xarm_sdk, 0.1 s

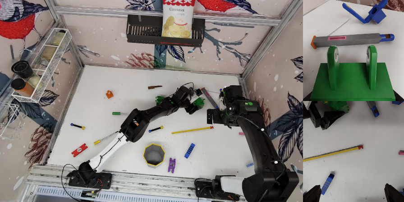R 285 -288 194, 26 0 -96, 0 -100 0, 89. L 480 -232 25, 37 -78 -51, -91 -42 0, 74. Camera -92 14 935, 53 3 -85, 8 -100 1
right.set_servo_cartesian([285.0, -288.5, 194.2, 180.0, -15.4, -0.3])
right.set_gripper_position(850)
left.set_servo_cartesian([479.9, -232.4, 25.4, -179.8, -59.5, -65.1])
left.set_gripper_position(702)

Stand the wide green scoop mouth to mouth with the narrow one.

right.set_servo_cartesian([285.0, -288.5, 194.3, 180.0, -15.4, -0.3])
left.set_servo_cartesian([480.6, -231.7, 37.0, -179.7, -59.5, -65.2])
left.set_gripper_position(311)
